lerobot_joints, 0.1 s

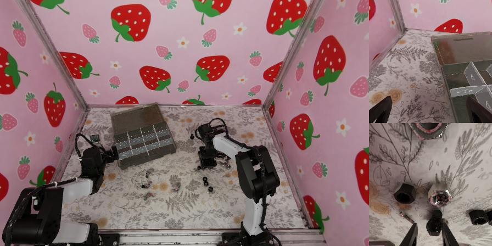R joints 22 110 74 -50 -9 104, 328 -149 34, 1 18 -98, -99 -13 -4, 33. L joints -1 83 24 35 -13 -4, 383 332 105, 90 20 -39, 21 -98 -2, 95. Camera -106 -53 892, 63 -1 -78, -1 -100 0
{"right_j1.pos": 21.8, "right_j2.pos": 110.3, "right_j3.pos": 74.3, "right_j4.pos": -49.8, "right_j5.pos": -9.3, "right_j6.pos": 103.9, "right_grip.pos": 35, "left_j1.pos": -1.5, "left_j2.pos": 83.4, "left_j3.pos": 24.1, "left_j4.pos": 35.1, "left_j5.pos": -13.1, "left_j6.pos": -3.7, "left_grip.pos": 100}

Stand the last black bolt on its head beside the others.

{"right_j1.pos": 21.8, "right_j2.pos": 112.6, "right_j3.pos": 73.2, "right_j4.pos": -49.7, "right_j5.pos": -9.5, "right_j6.pos": 102.8, "right_grip.pos": 35, "left_j1.pos": -1.5, "left_j2.pos": 83.4, "left_j3.pos": 24.1, "left_j4.pos": 35.1, "left_j5.pos": -13.1, "left_j6.pos": -3.7, "left_grip.pos": 100}
